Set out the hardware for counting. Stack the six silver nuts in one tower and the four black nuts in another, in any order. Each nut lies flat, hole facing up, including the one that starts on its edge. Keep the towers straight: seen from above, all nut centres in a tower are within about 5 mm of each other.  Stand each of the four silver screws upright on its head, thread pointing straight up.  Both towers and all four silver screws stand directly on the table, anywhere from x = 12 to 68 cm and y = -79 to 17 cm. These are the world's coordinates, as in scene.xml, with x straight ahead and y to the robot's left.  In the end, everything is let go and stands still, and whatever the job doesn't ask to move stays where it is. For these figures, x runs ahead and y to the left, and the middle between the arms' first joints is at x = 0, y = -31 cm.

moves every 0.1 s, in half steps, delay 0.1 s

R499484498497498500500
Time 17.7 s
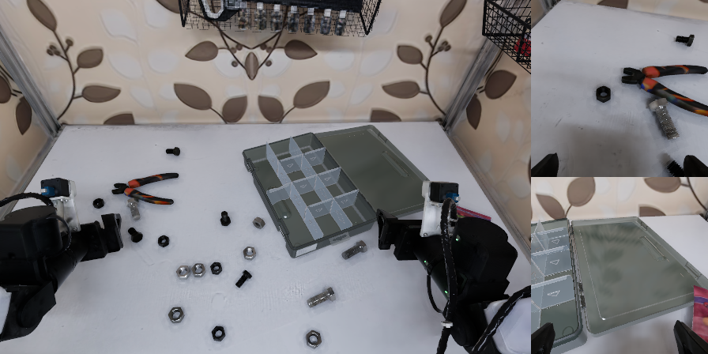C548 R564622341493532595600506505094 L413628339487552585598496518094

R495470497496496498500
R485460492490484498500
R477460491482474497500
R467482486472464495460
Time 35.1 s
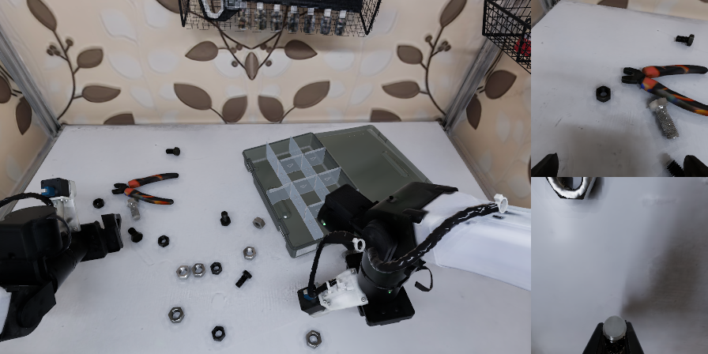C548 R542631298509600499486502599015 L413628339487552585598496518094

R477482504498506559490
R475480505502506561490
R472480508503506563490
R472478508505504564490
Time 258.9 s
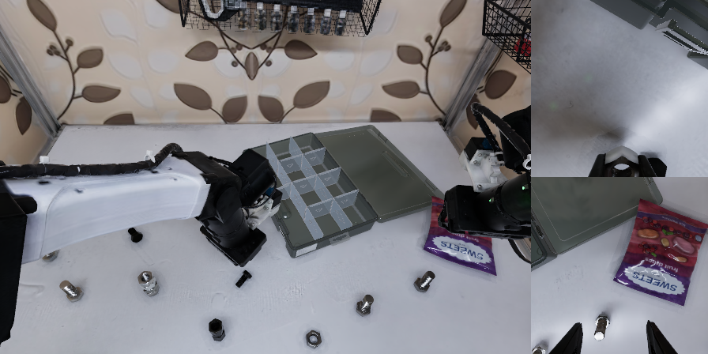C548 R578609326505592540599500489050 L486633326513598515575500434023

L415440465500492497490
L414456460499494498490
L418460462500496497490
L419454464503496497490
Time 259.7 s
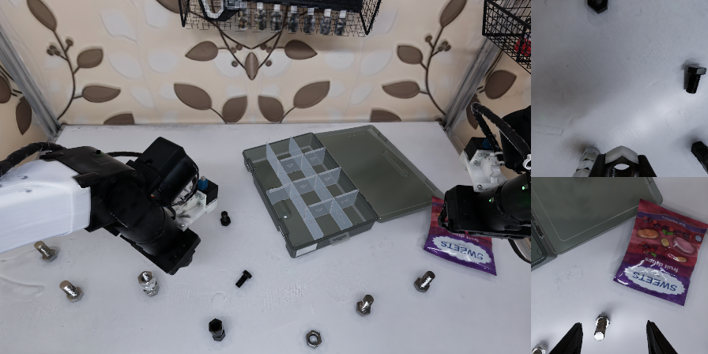C548 R578609326505592540599500489050 L460622316511598518582501443023

L443476467500500497490
L460478474
L469486479
L473492481500502494490
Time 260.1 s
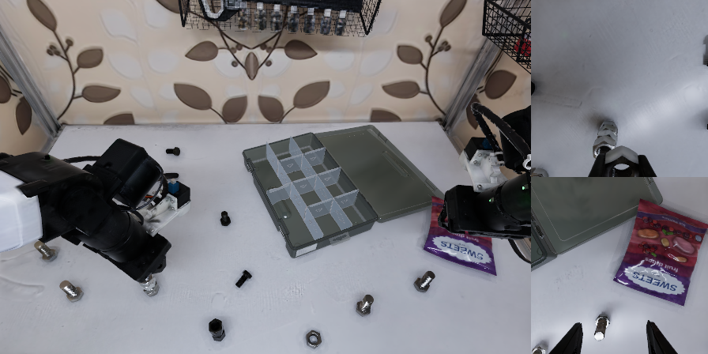C548 R578609326505592540599500489050 L451620313510598518583501445023

L473494484
L478492487
L485488492503502495490
L492486494503502495490
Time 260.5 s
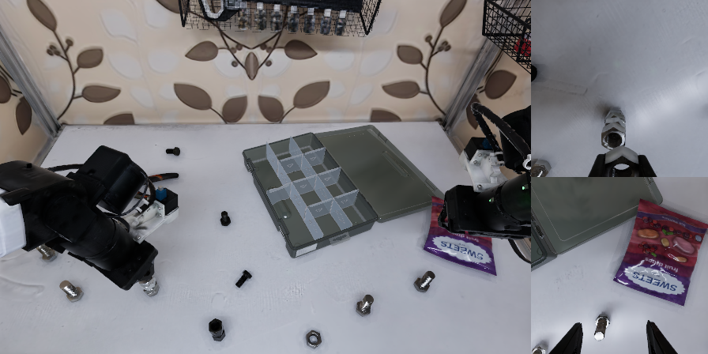C548 R578609326505592540599500489050 L446621310510598516584501446023

L499490498505502493490
L500496500505502493490
L500500500505502493490
L501494504505502493490
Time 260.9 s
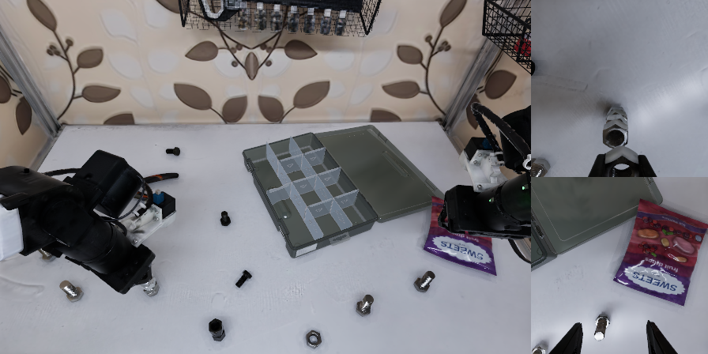C548 R578609326505592540599500489050 L445623309509598516584501446023

L502488506505502493490
L504484505505502493490
L504484505505502493490
L504484505505502493490
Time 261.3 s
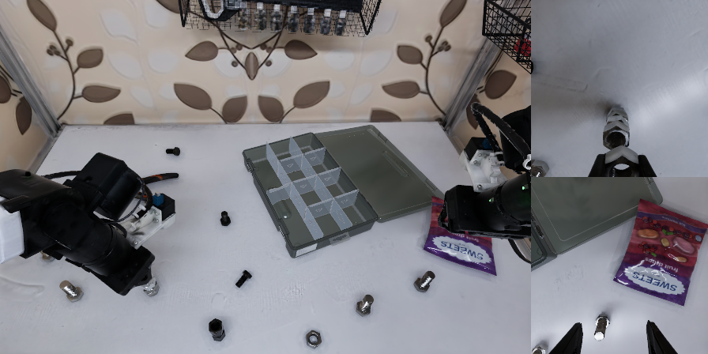C548 R578609326505592540599500489050 L445624310510598516584501446023

L503486503505502493490
L503484503505502493490
L503486503505502493490
L503486503505502493490
L503486503505502493490
L501486502503502495490
L503486500503502495490
L501486502503502495490
L501486502503502495490
L503486500503502495490
L503486500503502495490
L503486500503502495490
L501486502503502495490
L503486500503502495490
L501486502505502496490
L501486502505502496490
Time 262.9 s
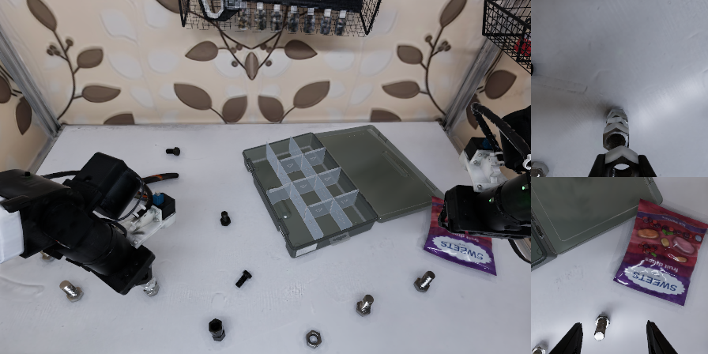C548 R578609326505592540599500489050 L446623310510598517584500445023

L501486502505502496490
L501486502505502496490
L501486502505502496490
L501486502505502496490
L501490502
L500494500
hold
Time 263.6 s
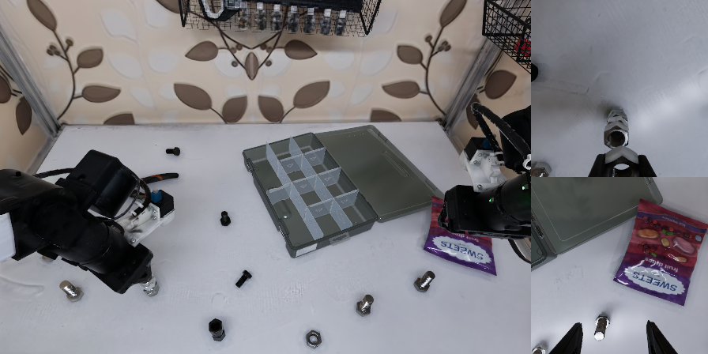C548 R578609326505592540599500489050 L446622310512598519583500445023

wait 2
L500510503
L498518504
L498522507
L499522508
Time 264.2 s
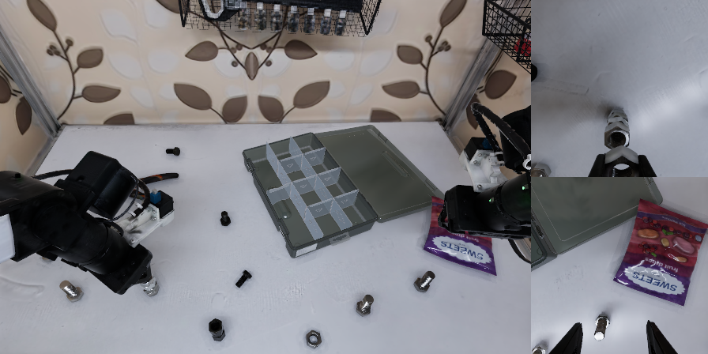C548 R578609326505592540599500489050 L445623310512597519583500445023

L501518510
L501522507
L501526504
L501530502
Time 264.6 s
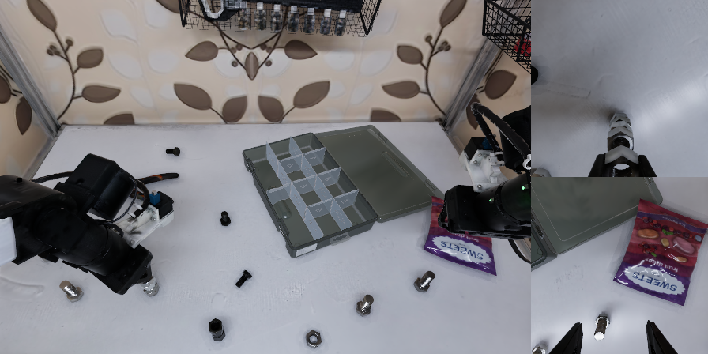C548 R578609326505592540599500489050 L445624311513597520583500445023

L503526503
L503520503
L502514506
L503512503
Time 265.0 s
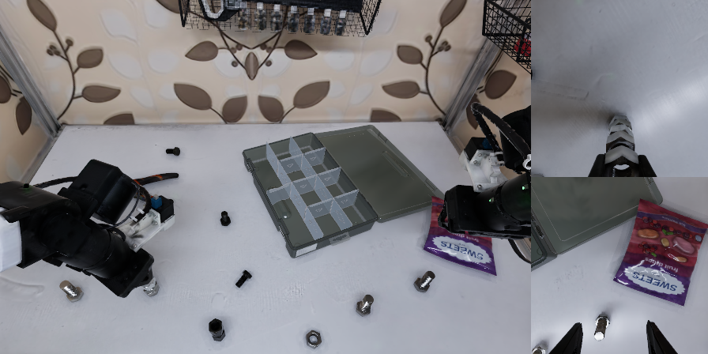C548 R578609326505592540599500489050 L445626311513597520583500445023

L501512502
L501512502
L500512500
L500512500
L501512502
L500512500
L500512500
L501512502
L500512500
L500512500
L500512500
L500512500
L501512502
L500512500
L500508500
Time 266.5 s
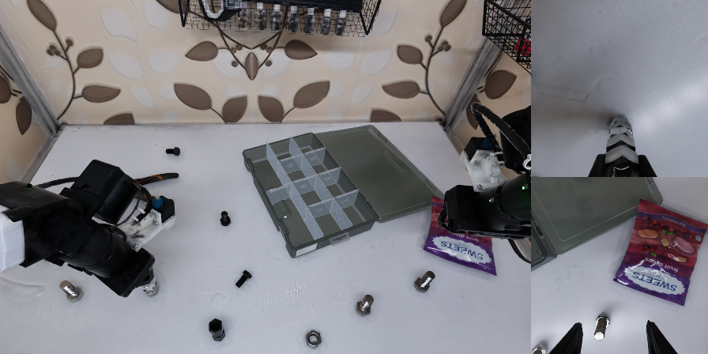C548 R578609326505592540599500489050 L445627311513597519583500445023

hold
hold
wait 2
L500502500497500500529
L500502500499500498529
